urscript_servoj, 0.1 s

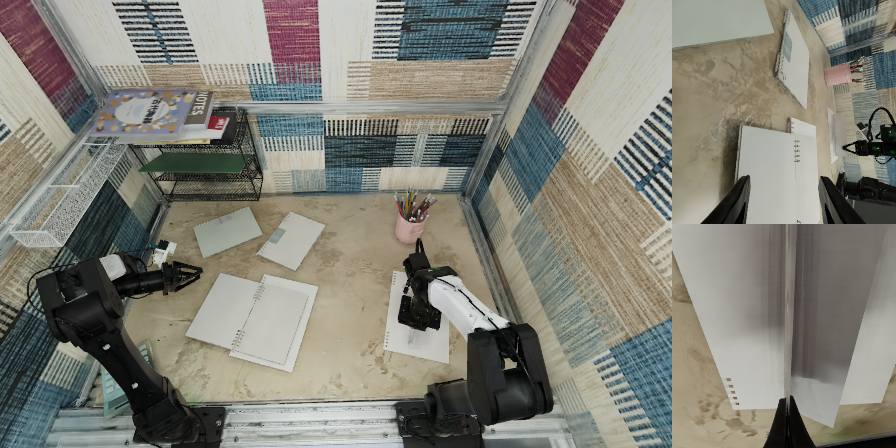R joints 8 79 46 -55 0 27, 212 -275 58, 1 0 -100, -32 -95 0, 2. L joints 30 118 71 -53 68 29, 368 339 87, 41 -83 -39, -13 -47 87, 50. Camera -116 -61 905, 63 -1 -78, -2 -100 0
servoj([0.1313, 1.3859, 0.7970, -0.9575, 0.0012, 0.4724]) # right
rq_move(249) # right
servoj([0.5295, 2.0553, 1.2468, -0.9172, 1.1790, 0.5142]) # left
rq_move(121) # left

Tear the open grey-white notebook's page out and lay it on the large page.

servoj([0.1533, 1.4297, 0.7823, -0.9180, -0.0007, 0.5143]) # right
rq_move(255) # right
rq_move(120) # left
